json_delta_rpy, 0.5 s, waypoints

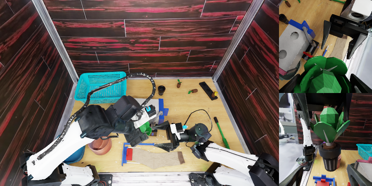R 143 -18 251, -6 99 12, 100 5 4, 75. L 146 49 326, 28 -53 -80, -91 -41 -4, 85. Camera -117 52 882, 63 0 -78, -1 -100 -1

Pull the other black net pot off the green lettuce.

{"right": {"position": {"x": 9.3, "y": 61.3, "z": 7.2}, "rotation": {"roll": -1.6, "pitch": -4.8, "yaw": -2.4}, "grip": 0.80}, "left": {"grip": 0.46}}
